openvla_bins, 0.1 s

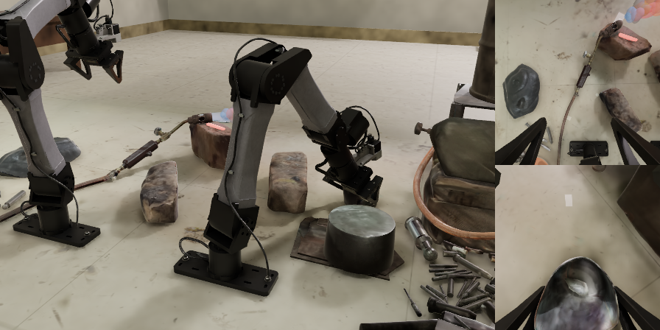R 281 70 1159, 47 60 65, 61 31 -73, 92. L -372 -229 1183, 17 65 74, 92 16 -35, 92. Camera 549, 0 -92 -39

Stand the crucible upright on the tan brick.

128 128 128 128 128 128 241 128 128 128 128 128 128 255
